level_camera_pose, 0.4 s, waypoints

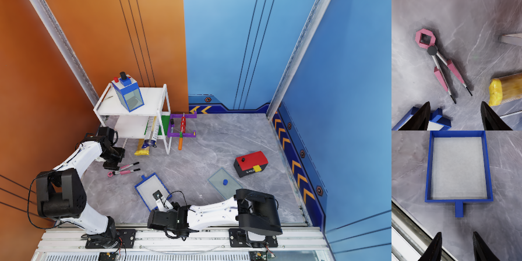R -137 816 223, -39 79 48, 77 0 64, 37. L -393 788 447, 1 98 20, 11 -20 97, 62. Camera 879, 0 76 64, 100 1 0
R466704306461579548577500564037 L402697362501598520511480597062

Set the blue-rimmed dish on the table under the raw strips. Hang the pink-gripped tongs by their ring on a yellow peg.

R466704306460579548577500564036 L402700363499600504474496597062
